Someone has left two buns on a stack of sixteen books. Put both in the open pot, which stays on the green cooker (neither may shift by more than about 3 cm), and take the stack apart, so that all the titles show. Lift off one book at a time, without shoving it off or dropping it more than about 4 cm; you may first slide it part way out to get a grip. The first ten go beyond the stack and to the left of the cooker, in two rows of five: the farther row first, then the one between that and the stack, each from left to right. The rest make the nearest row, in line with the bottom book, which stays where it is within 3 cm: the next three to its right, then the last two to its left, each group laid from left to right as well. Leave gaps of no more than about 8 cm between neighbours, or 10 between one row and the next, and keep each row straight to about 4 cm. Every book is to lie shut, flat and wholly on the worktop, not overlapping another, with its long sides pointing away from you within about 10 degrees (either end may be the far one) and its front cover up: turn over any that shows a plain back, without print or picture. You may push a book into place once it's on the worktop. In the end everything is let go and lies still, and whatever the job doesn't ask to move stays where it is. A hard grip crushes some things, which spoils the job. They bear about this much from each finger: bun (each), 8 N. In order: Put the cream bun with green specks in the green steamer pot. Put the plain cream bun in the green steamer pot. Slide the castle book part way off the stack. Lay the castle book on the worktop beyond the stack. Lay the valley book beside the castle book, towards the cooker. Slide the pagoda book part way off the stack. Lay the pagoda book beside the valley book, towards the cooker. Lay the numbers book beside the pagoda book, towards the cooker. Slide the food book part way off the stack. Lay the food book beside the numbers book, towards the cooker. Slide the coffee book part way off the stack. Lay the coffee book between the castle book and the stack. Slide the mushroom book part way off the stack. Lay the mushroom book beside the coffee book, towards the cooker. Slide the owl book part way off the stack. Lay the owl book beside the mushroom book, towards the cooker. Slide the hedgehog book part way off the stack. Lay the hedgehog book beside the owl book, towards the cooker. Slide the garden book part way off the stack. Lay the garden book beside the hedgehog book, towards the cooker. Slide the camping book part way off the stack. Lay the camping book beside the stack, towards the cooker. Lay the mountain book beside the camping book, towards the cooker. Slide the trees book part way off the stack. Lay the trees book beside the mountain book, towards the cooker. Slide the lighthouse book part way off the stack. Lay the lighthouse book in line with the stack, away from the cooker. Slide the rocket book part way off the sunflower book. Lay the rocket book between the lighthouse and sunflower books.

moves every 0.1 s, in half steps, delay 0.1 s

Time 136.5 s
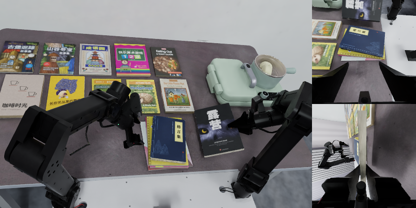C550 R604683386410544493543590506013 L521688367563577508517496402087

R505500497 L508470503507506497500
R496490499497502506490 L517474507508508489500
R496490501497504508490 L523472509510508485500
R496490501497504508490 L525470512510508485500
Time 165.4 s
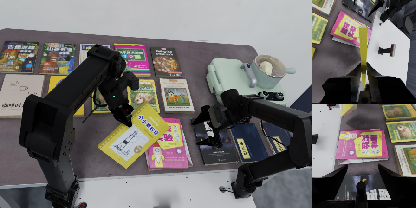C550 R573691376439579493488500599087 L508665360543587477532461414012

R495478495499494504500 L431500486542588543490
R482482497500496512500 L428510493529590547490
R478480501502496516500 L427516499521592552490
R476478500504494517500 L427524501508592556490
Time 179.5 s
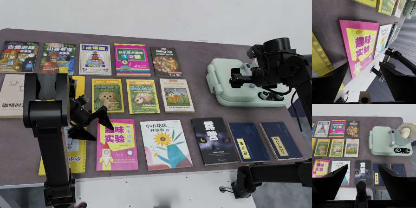C550 R596634397489582556598500519087 L488696370574566483568428513087

R509496505503506496500 L459444506514506539500
R509494505503506496500 L461410520529504565500
R507496505 L461388529539494577500
R504498503 L458392526539484577500
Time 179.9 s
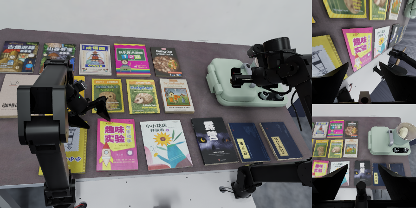C550 R597634398491582556599499517087 L484681372558581493581442502087

L456388526544476573500
L455384530551470568500
L453378531558466561500
L453374533563462554500
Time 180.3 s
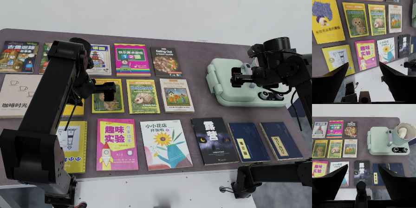C550 R597634398492582556599498516087 L481657375523594523597476499087

L457388532556464543500
L459402532552466534500
L468442528533476523500
L472470522520482513500
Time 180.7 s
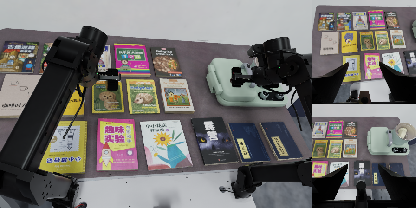C550 R597634398492582556599498516087 L477640377499586551600496508087

L479486521513486508500
L481486519513488508500
L479486519513490508500
L479486519513490508500
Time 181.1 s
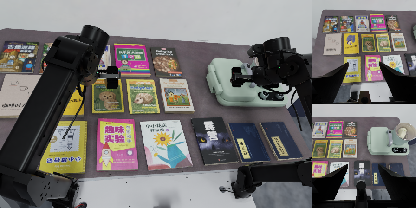C550 R597634398492582557599498516087 L477638378497585552599497510087

L484490514509492507500
L489496508505494505500
L493498505
hold
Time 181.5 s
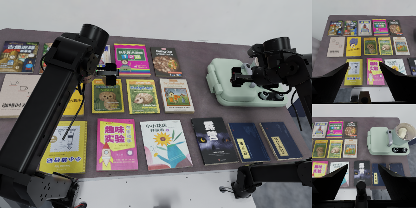C550 R597634398492582557599498516087 L475637380492582556599500514087

hold
hold
hold
hold
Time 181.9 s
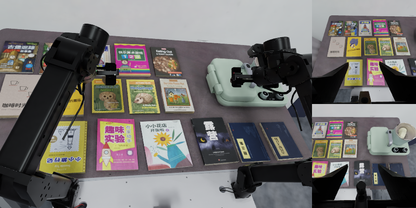C550 R597634398492582557599498516087 L474637380492582557599500514087

hold
hold
hold
hold
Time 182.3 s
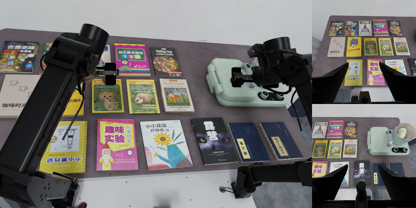C550 R597634398492582557599498516087 L474637380492582557599500514087

hold
hold
hold
hold
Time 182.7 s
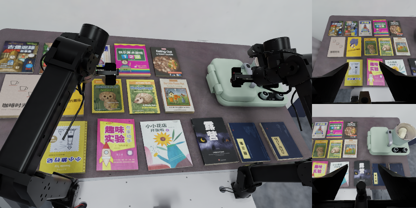C550 R597634398492582557599498516087 L474637380492582557599500514087

done
